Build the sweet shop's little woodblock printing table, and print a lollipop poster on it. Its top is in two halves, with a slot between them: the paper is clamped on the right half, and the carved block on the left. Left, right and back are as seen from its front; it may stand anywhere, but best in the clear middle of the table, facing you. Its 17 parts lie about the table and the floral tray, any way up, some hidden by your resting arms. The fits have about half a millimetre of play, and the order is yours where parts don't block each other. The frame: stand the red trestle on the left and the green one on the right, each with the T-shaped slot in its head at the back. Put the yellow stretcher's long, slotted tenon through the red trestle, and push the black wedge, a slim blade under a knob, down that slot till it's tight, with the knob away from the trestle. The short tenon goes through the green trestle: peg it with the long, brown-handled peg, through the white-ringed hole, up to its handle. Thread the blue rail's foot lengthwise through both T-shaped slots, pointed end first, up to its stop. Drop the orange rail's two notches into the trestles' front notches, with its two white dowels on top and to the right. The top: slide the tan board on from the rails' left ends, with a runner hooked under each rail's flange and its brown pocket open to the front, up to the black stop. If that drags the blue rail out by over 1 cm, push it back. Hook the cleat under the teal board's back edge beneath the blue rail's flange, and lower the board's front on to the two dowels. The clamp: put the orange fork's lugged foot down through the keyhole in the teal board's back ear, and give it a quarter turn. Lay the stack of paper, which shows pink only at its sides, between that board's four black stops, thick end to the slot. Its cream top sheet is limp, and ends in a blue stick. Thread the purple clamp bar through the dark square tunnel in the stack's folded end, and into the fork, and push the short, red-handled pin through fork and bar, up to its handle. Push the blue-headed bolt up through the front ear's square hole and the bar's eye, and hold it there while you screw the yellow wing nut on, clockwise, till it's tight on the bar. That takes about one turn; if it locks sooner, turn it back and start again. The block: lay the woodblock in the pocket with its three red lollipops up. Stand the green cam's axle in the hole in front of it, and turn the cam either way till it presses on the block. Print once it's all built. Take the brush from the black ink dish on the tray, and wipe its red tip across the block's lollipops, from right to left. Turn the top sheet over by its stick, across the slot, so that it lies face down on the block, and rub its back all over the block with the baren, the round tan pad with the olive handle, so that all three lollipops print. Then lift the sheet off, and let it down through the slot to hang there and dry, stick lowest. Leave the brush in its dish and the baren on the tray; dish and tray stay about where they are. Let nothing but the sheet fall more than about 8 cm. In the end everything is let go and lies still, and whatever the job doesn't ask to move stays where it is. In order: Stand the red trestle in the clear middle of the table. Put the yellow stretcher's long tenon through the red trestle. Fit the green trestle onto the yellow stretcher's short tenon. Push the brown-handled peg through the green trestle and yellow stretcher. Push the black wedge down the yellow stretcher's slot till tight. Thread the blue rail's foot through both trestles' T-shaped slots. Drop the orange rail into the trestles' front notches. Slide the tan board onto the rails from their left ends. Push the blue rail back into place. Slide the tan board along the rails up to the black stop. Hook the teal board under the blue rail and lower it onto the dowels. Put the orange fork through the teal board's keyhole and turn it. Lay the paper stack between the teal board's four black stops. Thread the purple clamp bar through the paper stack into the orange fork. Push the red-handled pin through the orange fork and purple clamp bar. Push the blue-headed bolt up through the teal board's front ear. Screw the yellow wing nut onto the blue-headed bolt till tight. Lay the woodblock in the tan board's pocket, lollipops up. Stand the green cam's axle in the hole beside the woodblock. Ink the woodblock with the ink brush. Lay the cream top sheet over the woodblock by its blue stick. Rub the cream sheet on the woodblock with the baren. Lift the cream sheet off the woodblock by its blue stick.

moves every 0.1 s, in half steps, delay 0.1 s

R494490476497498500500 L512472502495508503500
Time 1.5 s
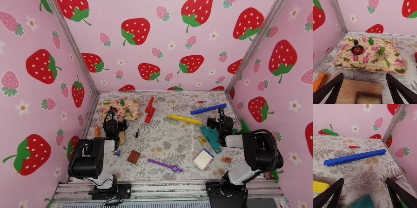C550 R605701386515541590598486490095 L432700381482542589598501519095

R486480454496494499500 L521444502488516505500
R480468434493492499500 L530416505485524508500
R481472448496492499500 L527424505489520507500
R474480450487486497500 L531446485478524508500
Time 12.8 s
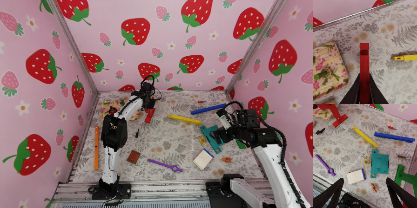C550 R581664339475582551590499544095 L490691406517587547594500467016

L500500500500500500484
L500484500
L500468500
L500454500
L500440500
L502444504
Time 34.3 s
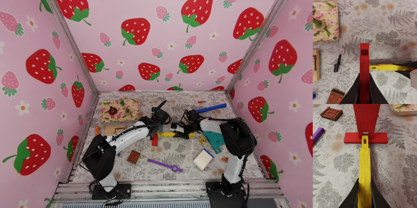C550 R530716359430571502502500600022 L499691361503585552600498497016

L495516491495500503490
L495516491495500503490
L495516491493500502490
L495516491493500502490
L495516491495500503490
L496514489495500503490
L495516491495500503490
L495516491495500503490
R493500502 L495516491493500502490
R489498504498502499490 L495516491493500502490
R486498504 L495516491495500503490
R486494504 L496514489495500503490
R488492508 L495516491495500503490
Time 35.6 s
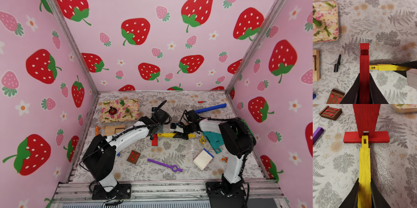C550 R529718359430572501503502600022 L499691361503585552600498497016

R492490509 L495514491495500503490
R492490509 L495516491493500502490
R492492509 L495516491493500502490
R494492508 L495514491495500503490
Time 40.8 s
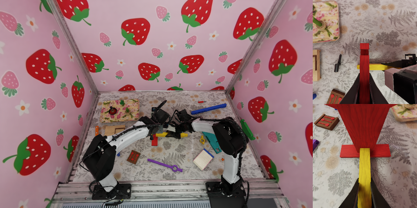C550 R517717360430572501503501600022 L498691362502585552600499497016

L496514489493500502490
L496516489493500502490
L496514489493502502490
L496514489493500502490
L496516489493500502490
R499500502502500501530 L496514489493502502490
R499500502502500501530 L496514489493500502490
R500500500502500501524 L496514489493500502490
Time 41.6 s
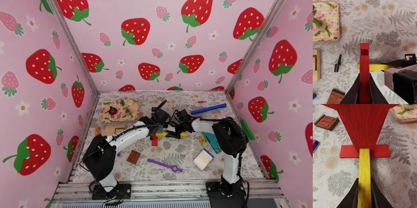C550 R515716361429570503503499600049 L498691362502585552600499497016

R514504496 L498514487493502502490
R519508493495502496500 L496514489493500502490
R518508491494500495500 L496514489493500502490
R516508490494500495500 L496514489493500502490
R515508489495500496500 L496514489493500502490
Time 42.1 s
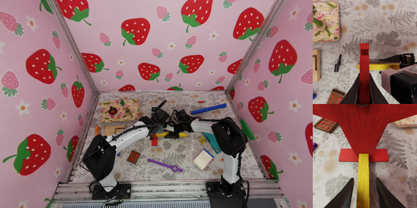C550 R515716361429570503502499600050 L498691362502585552600499497016

R511506493 L496514489493500502490
R508504494 L496514489493500502490
R504500495 L496514489493500502490
L496514489493500502490
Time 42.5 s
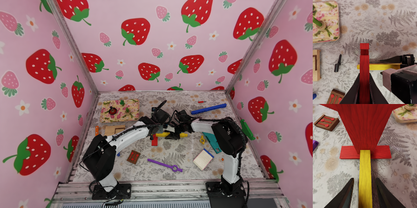C550 R516717360430571501503501600050 L498691362502585552600499497016

R500496500 L496514489493500502490
R499496502 L496514489493500502490
R499494502 L496516489493500502490
R499494502 L496514489493500502490
R499494502 L496514489493500502490
R499494502 L496514489493500502490
R499494502 L496514489493500502490
R499496502 L496514489493500502490
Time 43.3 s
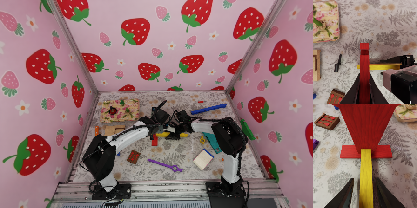C550 R516717360430571501502500600050 L498691362502585552600499497016

L496514489493500502490
L496514489493500502490
L496514489493500502490
R523478501 L496514489493500502490
R544458500 L496514489493500502490
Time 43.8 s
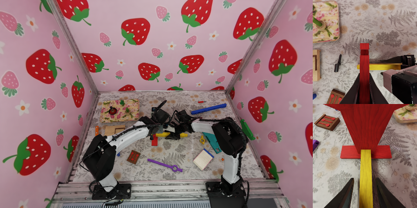C550 R517716360430571502502500600050 L498691362502585552600499497016

R566428493497504500488 L496514489493500502490
R571412481496506502488 L496514489493500502490
R581410466490512497493 L496514489493500502490
R590414458485516493500 L496514489493500502490
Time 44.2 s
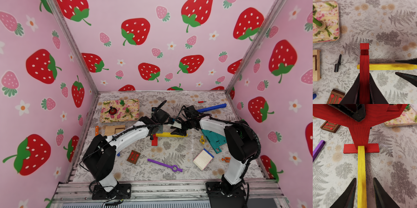C550 R528702361430571509509496600039 L498691362502585552600499497016

R604428460482526487500 L496514489493500502490
R616440464477534483500 L496514489493500502490
R611464468474534481500 L496514489493500502490
R601480473473534480500 L496514489493500502490
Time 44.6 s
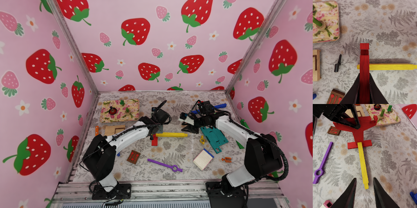C550 R546687358435574518525498597039 L498691362502585552600499497016

R585488480474530481500 L496514489493500502490
R581482487477532481500 L496514489493500502490
R585476493479534482500 L496514489493500502490
R573478494482532485500 L496514489493500502490
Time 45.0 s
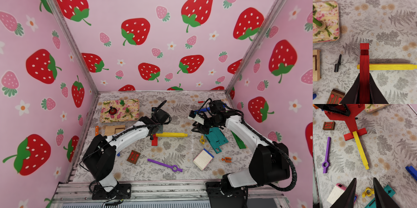C550 R560685356445581520540505592039 L498691362502585552600499497016

R577482492480534483500 L496514489493500502490
R580484489479534482500 L496514489493500502490
R572486492482530485500 L496514489493500502490
R575484492482532485500 L496514489493500502490
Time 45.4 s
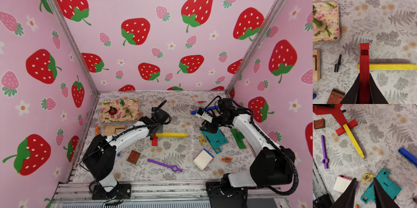C550 R572682356455586523555507583039 L498691362502585552600499497016

R579484490479534485500 L496514489493500502490
R569486490480530486500 L496514489493500502490
R573486491480532486500 L496514489493500502490
R577492486476534485500 L496514489493500502490
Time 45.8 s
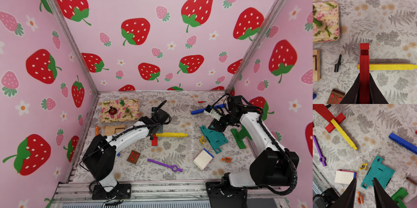C550 R583679356464590524567507573039 L498691362502585552600499497016

R570494488478530486500 L496514489493500502490
R573496488475532487500 L496514489493500502490
R577500486473534485500 L496514489493500502490
R570500488475530487500 L496514489493500502490
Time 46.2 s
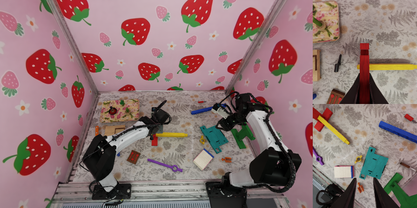C550 R595677355474594523579507561039 L498691362502585552600499497016

R575500485475532487500 L496514489493500502490
R578500485473534488500 L496514489493500502490
R573500485475530489500 L496514489493500502490
R577502486473532488500 L496514489493500502490
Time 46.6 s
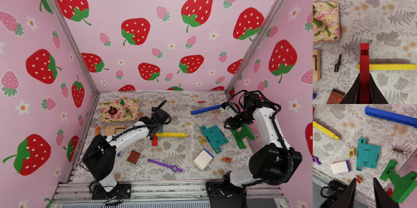C550 R607675354483597519588506546039 L498691362502585552600499497016

R581502485473532488500 L496514489493500502490
R577502486475530489500 L496514489493500502490
R581506487475530489500 L496514489493500502490
R583508489475530489500 L496514489493500502490
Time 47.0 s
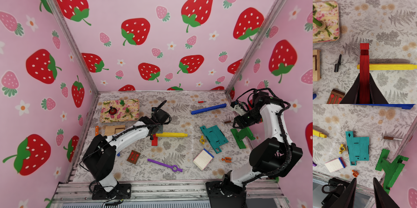C550 R619674353491599513595504532039 L498691362502585552600499497016

R586510491475530489500 L496516489493500502490
R562510492480522493500 L496514489493500502490
R548512496481516495500 L496514489493500502490
R540514499484514497500 L496514489493500502490
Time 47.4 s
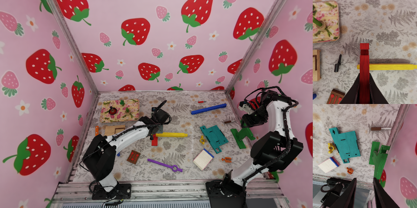C550 R630674352497600507598502521039 L498691362502585552600499497016

R543514505485514496500 L496514489493500502490
R541516504487514497500 L496514489493500502490
R534514503488512498500 L496514489493500502490
R527512502488510498500 L496514489493500502490
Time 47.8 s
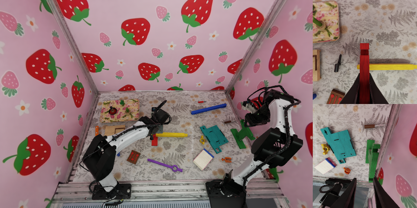C550 R636675354499600505599500515039 L498691362502585552600499497016

R524512502490508499500 L496514489493500502490
R523514501490508499500 L496514489493500502490
R523514501490508499500 L496514489493500502490
R523514501490508499500 L496514489493500502490
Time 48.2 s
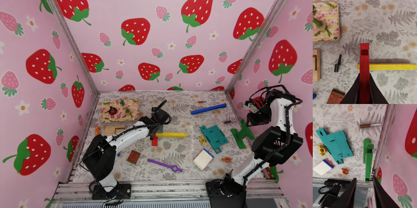C550 R639676354501600504599499513039 L498691362502585552600499497016

R517514501490506499500 L496514489493500502490
R511512499490506499500 L496514489493500502490
R507512498492504501500 L496514489493500502490
R507510498492504501500 L496514489493500502490
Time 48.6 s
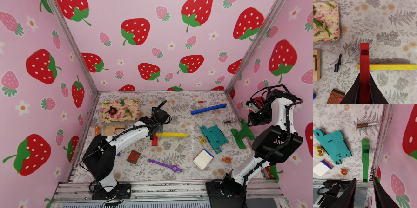C550 R641676355501600504599498512039 L498691362502585552600499497016

R506510500492504501500 L496514489493500502490
R506510500492504501500 L496514489493500502490
R504510498493504502500 L496514489493500502490
R501508496494502500500 L496514489493500502490
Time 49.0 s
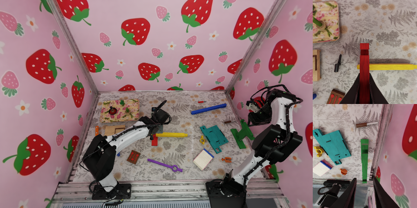C550 R641677355501600501599499510039 L498691362502585552600499497016

L496514489493500502490
L496514489493500502490
L496514489493500502490
L496514489493500502490
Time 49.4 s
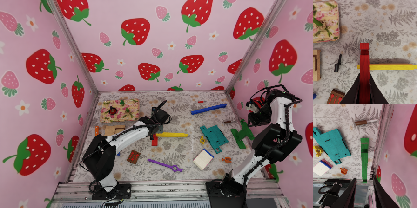C550 R641678354501600500600499510039 L498691362502585552600499497016

L496514489493500502490
L496514489493500502490
R500522503 L496514489493500502490
R499540504 L496514489493500502490
R499550504500500503500 L496514489493500502490
R500546506 L496514489493500502490
R504536511507500498500 L496514489493500502490
R504534511507500498500 L496514489493500502490
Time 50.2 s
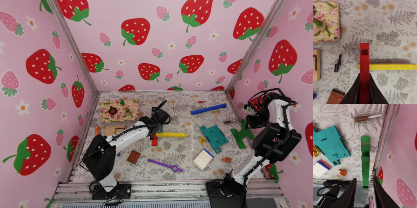C550 R641685354500600497600500510039 L498691362502585552600499497016

R502526510507500498500 L496514489493500502490
R504516511507500498500 L496514489493500502490
R501514508506500500500 L496514489493500502490
R500516506 L496514489493500502490
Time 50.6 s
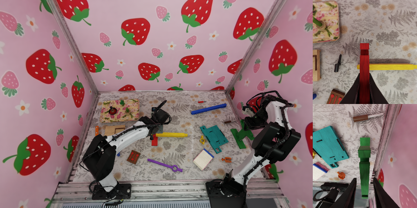C550 R642688355501600498600500510039 L498691362502585552600499497016

R497522503 L496514489493500502490
R497522503 L496514489493500502490
R499516504 L496514489493500502490
R499510504 L496514489493500502490
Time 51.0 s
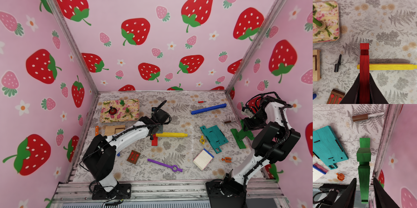C550 R641690355500600498600500510039 L498691362502585552600499497016

R499506504 L496514489493500502490
R497506503 L496514489493500502490
R496506502 L496514489493500502490
R496506502 L496514489493500502490
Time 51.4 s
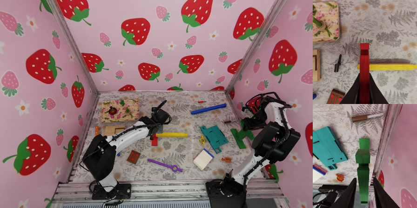C550 R642691355501600499600499510039 L498691362502585552600499497016

R497504500 L496514489493500502490
L496514489493500502490
R499496504 L496514489493500502490
R499496502 L496514489493500502490
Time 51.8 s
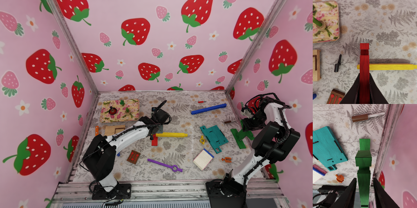C550 R641692355500600499600500510039 L498691362502585552600499497016

R500494500 L496514489493500502490
R500494500 L496514489493500502490
R500496500 L496514489493500502490
R501496498501500498461 L496514489493500502490
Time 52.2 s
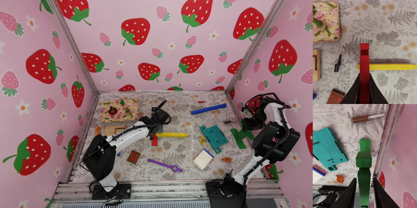C550 R641692355500600499600500510039 L498691362502585552600499497016

R501496498501500498461 L496514489493500502490
R501496498501500498484 L496514489493500502490
R500496497500500500485 L496514489493500502490
R500496497500500500485 L496514489493500502490
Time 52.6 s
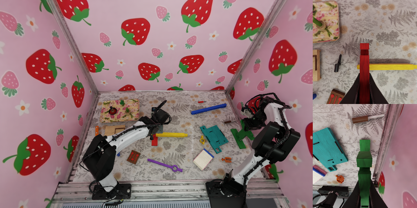C550 R641692355500600500600500510016 L498691362502585552600499497016

R500482497 L496514489493500502490
R500466500 L496514489493500502490
R500452500 L496514489493500502490
R502440501 L496514489493500502490
R502454501 L496514489493500502490
R500474497 L496514489493500502490
